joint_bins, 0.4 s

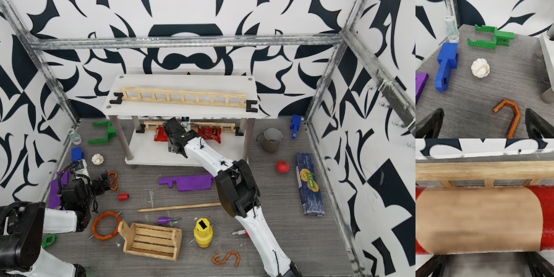R joints 37 143 127 -40 25 32, 529 5 79, 65 -3 -76, -5 -100 -1, 93. L joints 4 90 20 47 -6 -7, 379 357 76, 89 20 -40, 24 -97 6, 93. Camera -110 -83 889, 63 0 -77, -1 -100 -1

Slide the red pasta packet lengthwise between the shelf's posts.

138 88 73 142 134 138 255 128 128 128 128 128 128 255
